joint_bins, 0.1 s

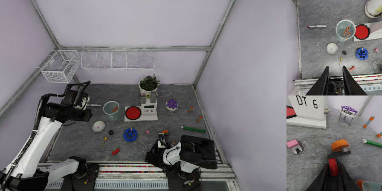R joints 76 86 11 -9 63 68, 184 -203 23, 89 -16 -44, -8 -98 20, 31. L joints -14 65 77 -75 -4 -9, 240 255 264, 46 -4 -89, -9 -100 0, 31. Camera -132 -64 886, 64 0 -77, 0 -100 0

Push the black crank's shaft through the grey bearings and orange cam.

128 128 128 128 128 128 84 128 128 128 128 128 128 83
